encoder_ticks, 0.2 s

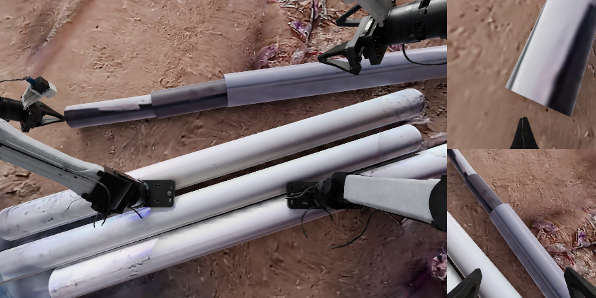R joints -10 85 77 -68 -39 -67, 314 -195 303, 30 59 -75, 88 -47 -1, 93. L joints 60 145 105 -79 20 115, 223 525 37, 6 -56 -82, -78 -54 31, 0. Camera 18 32 687, 18 -2 -98, 1 -100 2
1936,3013,2929,1277,1602,1290,93,2729,3695,3238,1154,2273,3360,0

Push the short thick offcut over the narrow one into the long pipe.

1936,3013,2929,1277,1602,1290,95,2694,3592,3073,1233,2299,3337,0
